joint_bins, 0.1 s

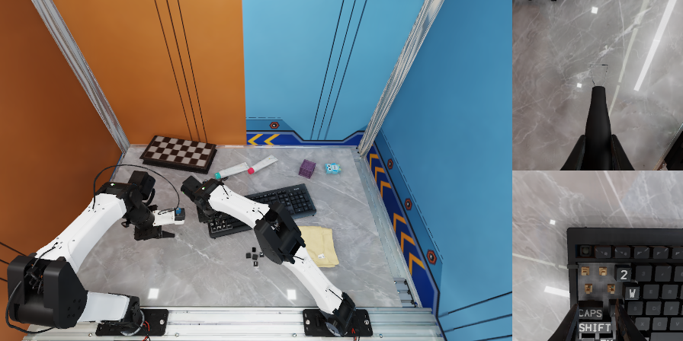R joints 53 140 125 -62 11 36, 344 97 44, 27 5 -96, 26 -97 2, 35. L joints -7 78 63 -69 6 69, 236 257 126, 4 -11 -99, -97 -23 -1, 23. Camera -124 -59 885, 64 0 -77, 0 -100 0

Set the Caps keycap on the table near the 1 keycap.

128 128 128 129 128 128 96 128 128 128 128 128 128 0
